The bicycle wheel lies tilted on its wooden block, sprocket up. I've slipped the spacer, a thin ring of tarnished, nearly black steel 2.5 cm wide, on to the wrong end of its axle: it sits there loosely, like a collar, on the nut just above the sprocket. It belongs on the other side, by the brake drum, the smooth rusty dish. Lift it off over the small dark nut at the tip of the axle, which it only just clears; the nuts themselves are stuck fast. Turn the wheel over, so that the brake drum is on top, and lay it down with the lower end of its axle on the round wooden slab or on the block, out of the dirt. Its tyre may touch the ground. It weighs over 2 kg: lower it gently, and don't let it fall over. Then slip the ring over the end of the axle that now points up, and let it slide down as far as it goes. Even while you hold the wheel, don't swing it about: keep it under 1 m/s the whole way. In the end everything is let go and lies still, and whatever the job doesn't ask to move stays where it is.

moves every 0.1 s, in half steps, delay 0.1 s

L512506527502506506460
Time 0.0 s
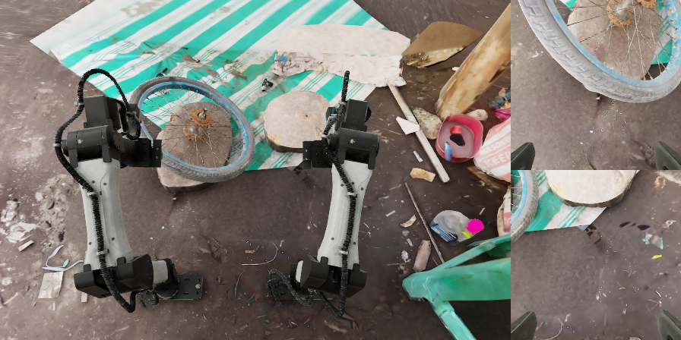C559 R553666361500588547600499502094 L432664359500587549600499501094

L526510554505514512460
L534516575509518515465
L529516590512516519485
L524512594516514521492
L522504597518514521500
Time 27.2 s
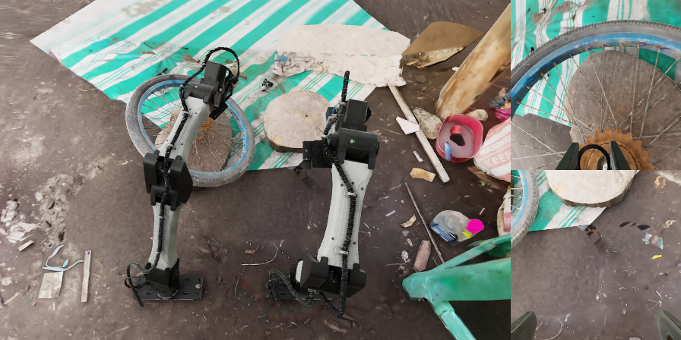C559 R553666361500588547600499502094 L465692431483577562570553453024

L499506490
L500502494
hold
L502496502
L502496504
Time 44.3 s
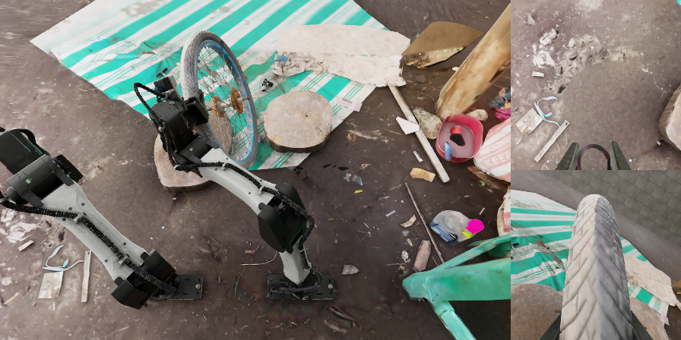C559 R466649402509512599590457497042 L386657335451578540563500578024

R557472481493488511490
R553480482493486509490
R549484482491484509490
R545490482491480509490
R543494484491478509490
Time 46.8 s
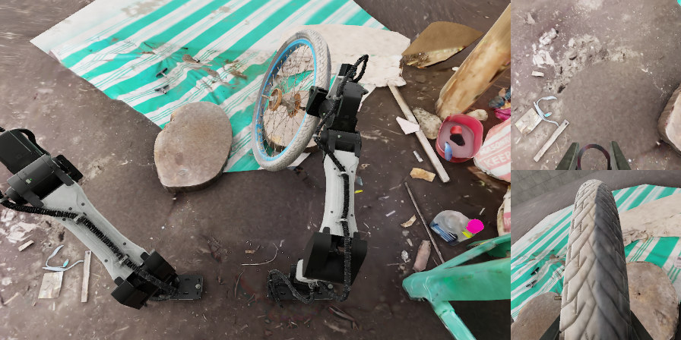C559 R551649407486529595593535503042 L387658336452578541563499577024

R476514554519452512490 L562494551516516497490
R480516556519454514490 L566486551520514500490
R476514554521454512490 L562482547522514502490
R478518556521456514490 L558478551524512502490
R478516556525454512490 L553476554526510504490
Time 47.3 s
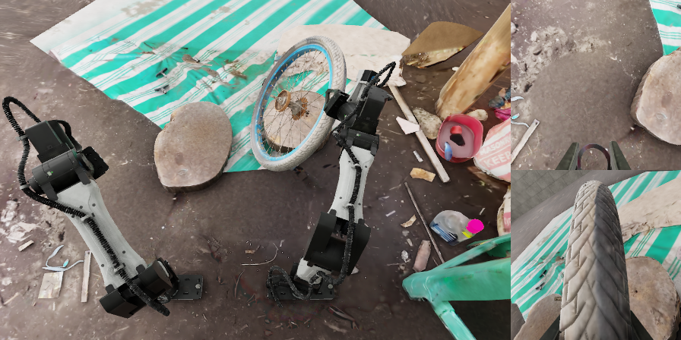C559 R563656410481529594587550502042 L401661346464579549573491568024

R470506553529452506490 L549476554524510504490
R474508552531452508490 L549476556526510504490
R478510552531454508490 L549472556528508504490
R476506550533454505490 L544472553526508504490
R476510548533456505490 L549470554528508504490
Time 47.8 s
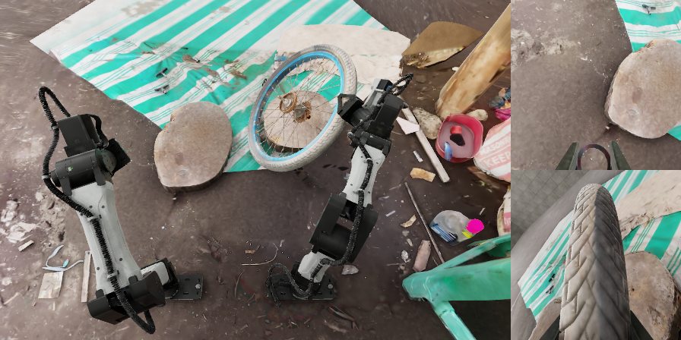C559 R575665414475526593577564502042 L415662357474576560580482557024

R476512546533456505490 L549470558530508504490
R469506543532456503490 L547470554528508504490
R467506543532458501490 L547468556530508504490
R467506539532458501490 L549464560532508501490
R461500535532458497490 L545468559530508502490
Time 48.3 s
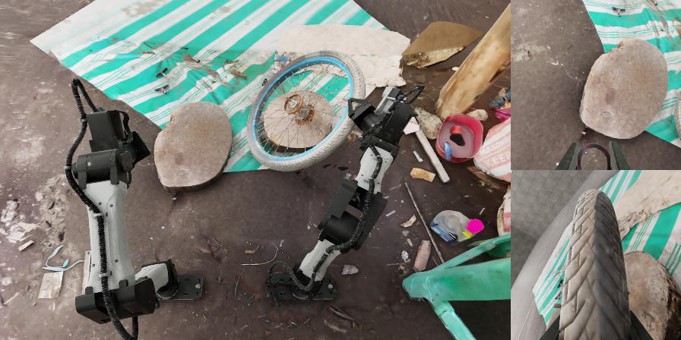C559 R584673417473522594567574502042 L427663366482571568585476548024

R457500534532458497490 L549468562530510500490
R454498530532458495490 L552470568530510500490
R448494528532458493490 L549474564528510500490
R448496526532460493490 L552478570528510500490
R448498524532460493490 L554478572528510498490
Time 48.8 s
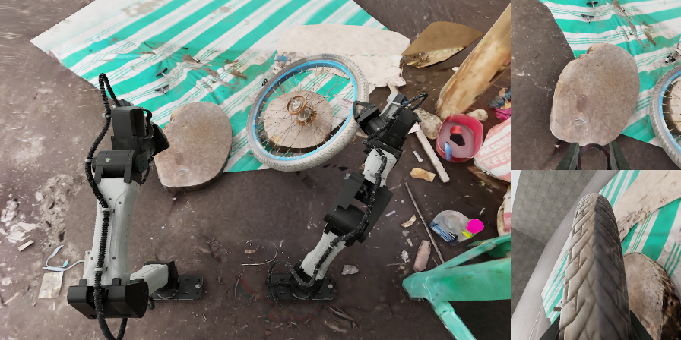C559 R588677419471519594562578503042 L437662374490564576588470537024

R446496523530460494490 L550476568528510498490
R444496523530460494490 L554474572528510498490
R442494521529460492490 L558472573530512498490
R440492521529460490490 L558472568528512498490
R439494519527460492490 L560474569528512496490
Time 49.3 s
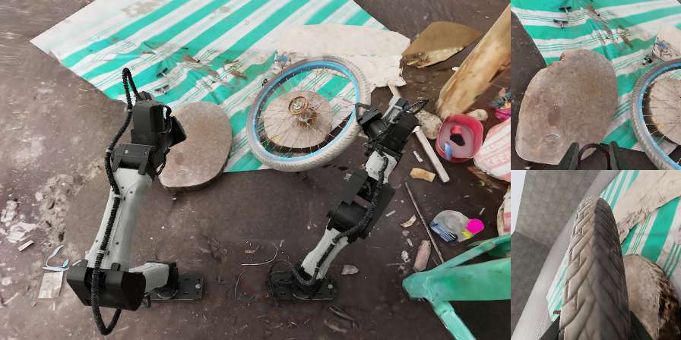C559 R590680420471516594559581504042 L448663385499558581590465526024

R441496519527460492490 L558472568530512496490
R441500517525460492490 L557472564530512494490
R441500515523460492490 L542474549524508496490
R441500515523462492490 L538470543524508496490
R441500515521462492490 L537468539522508496490
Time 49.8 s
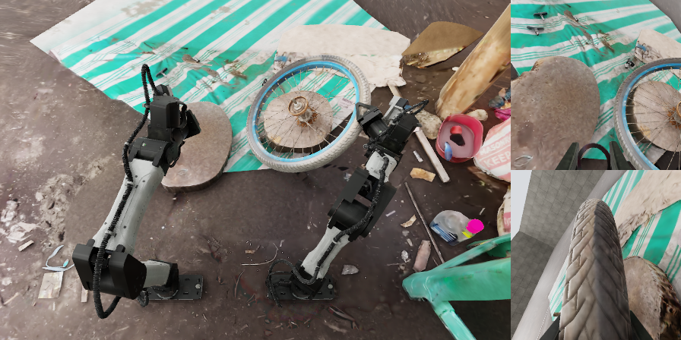C559 R591681421470514594558581507042 L457664393506552585591462517024

R441500515521462492490 L539472537522510496490
R439500515521464492490 L537476535520510496490
R439502515521464492490 L535474531518508495490
R441500515519466492490 L532476527518508495490
R443498513517470493490 L532476525516508497490
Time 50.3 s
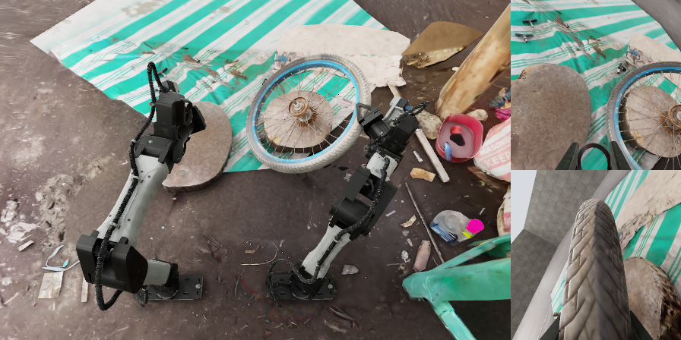C559 R591681421467511594558581511042 L461663398509547588591460512024

R447496510513474493490 L532474525516508497490
R448494508511476493490 L534476525516510497490
R450492506507480493490 L530476522516508497490
R454492506506482496490 L526472518516508497490
R462494503504486498490 L521470514514506497490
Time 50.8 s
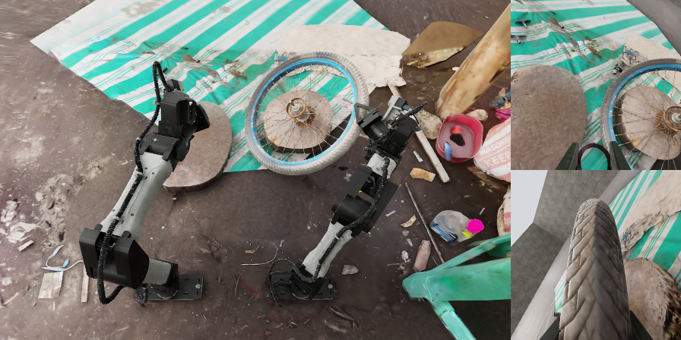C559 R589681422461506592559579519042 L463664400511546588591459510024

R474496502500488500490 L519474512514506497490
R486498499498492502490 L519476512512506497490
R488498497498494502490 L519476510512506497490
R488498497498494502490 L517480509510506497490
R490498497498494502490 L513484507508504497490
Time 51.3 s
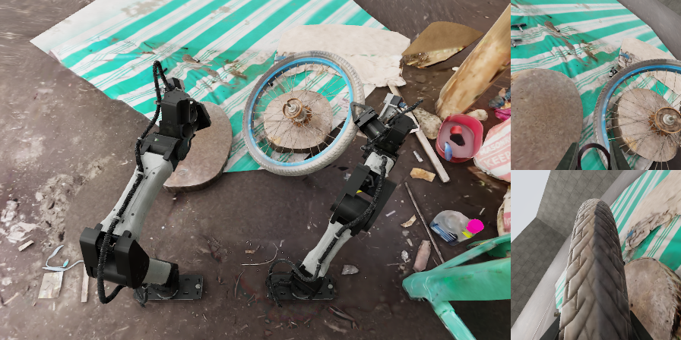C559 R587681423459505591560577522042 L465662401513543590590458507024

R488498497498494502490 L506488505
R488498497498494502490 L502494504
R488498497498494502490
R488498497498494502490
R488498497498494502490
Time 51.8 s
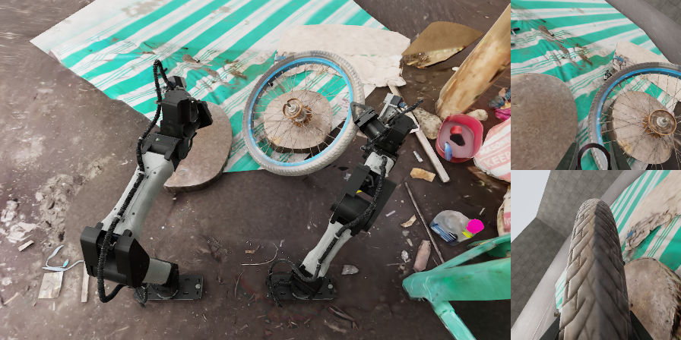C559 R587681423459505591560577522042 L466661402514540590590457505024

R488498497498494502490
R488498497498494502490
R488498497498494502490 L525506512504506500490
R488498497498494502490 L552512526510512501490
R488498497498494502490 L571518536514518501490
R488498497498494502490 L578526542516520501490
R488498497498494502490 L576526542516520501490
R488498497498494502490 L576522540518520501490
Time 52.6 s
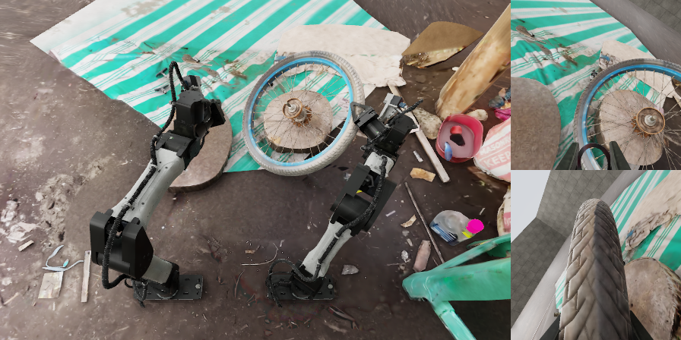C559 R587681423459505591560577522042 L477663407523535591590456495024

R490498497498494502490 L578518540520522500490
R488498497498494502490 L580518540520522500490
R488498497498494502490 L578518540520522502490
R488498497498494502490 L580516540520522502490
R488498497498494502490 L580508540522524500490
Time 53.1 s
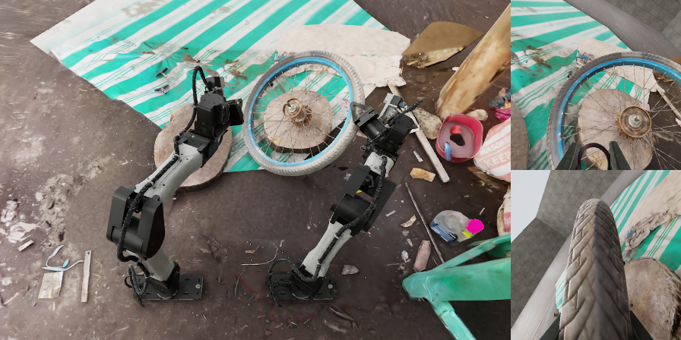C559 R587681423459505591560577522042 L493670416535528589588456479024

R488498497498494502490 L580496542524524500490
R488498497498494502490 L580486544528522498490
R488498497498494502490 L582482541528522498490
R488498497498494502490 L581488539528522498490
R488498497498494502490 L579498538524520498490
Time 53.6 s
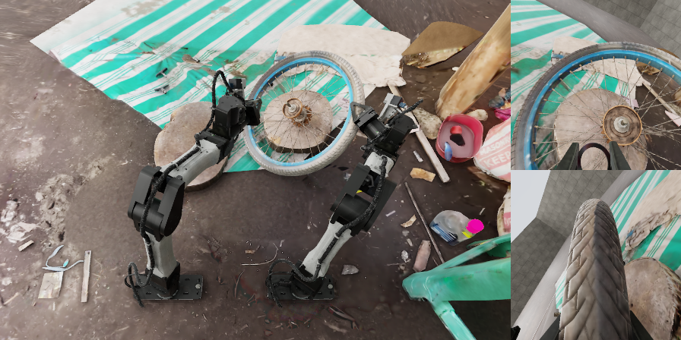C559 R587681423459505591560577522042 L509677423547520586583458464024

R488498497498494502490 L575506538522516498490
R488498497498494502490 L571510534520514498490
R488498497498494502490 L550500524516510499490
R488498497498494502490 L540498519514508499490
R488498497498494502490 L532494517514506499490
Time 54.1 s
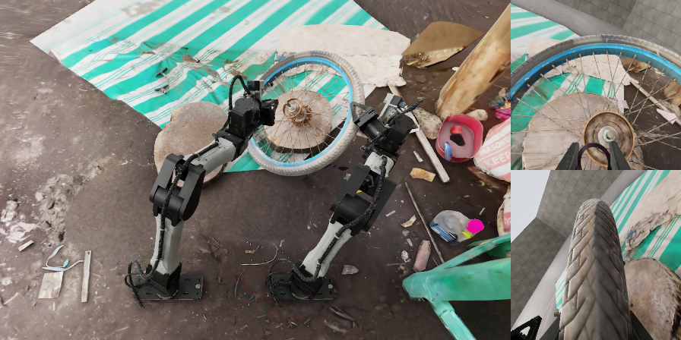C559 R587681423459505591560577522042 L522683430555514582579460453024

R488498497498494502490 L532494519514506499490
R488498497498494502490 L532504517510506501490
R488498497498494502490 L525504512508504501490
R488498497498494502490 L521502510506504502490
R488498497498494502490 L519498510508504501490
